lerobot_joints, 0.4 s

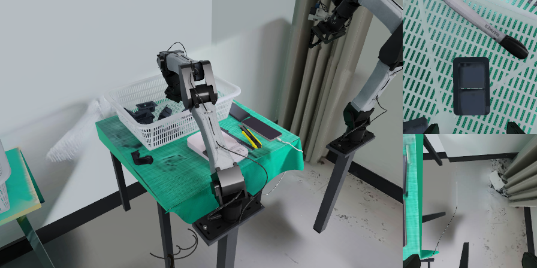R joints -14 75 97 -84 -6 -10, 267 -357 312, 47 -1 -88, -3 -100 0, 92. L joints -13 141 132 -64 22 49, 516 127 88, 17 -42 -89, -91 -42 2, 60. Camera -399 695 692, 66 -47 -58, -58 -81 0
{"right_j1.pos": -13.8, "right_j2.pos": 75.4, "right_j3.pos": 97.4, "right_j4.pos": -84.4, "right_j5.pos": -5.9, "right_j6.pos": -10.4, "right_grip.pos": 100, "left_j1.pos": -13.0, "left_j2.pos": 141.4, "left_j3.pos": 132.1, "left_j4.pos": -64.2, "left_j5.pos": 21.9, "left_j6.pos": 48.9, "left_grip.pos": 65}

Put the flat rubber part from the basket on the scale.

{"right_j1.pos": -13.8, "right_j2.pos": 75.4, "right_j3.pos": 97.4, "right_j4.pos": -84.4, "right_j5.pos": -5.9, "right_j6.pos": -10.4, "right_grip.pos": 100, "left_j1.pos": -13.7, "left_j2.pos": 143.6, "left_j3.pos": 131.7, "left_j4.pos": -61.6, "left_j5.pos": 21.4, "left_j6.pos": 48.7, "left_grip.pos": 66}
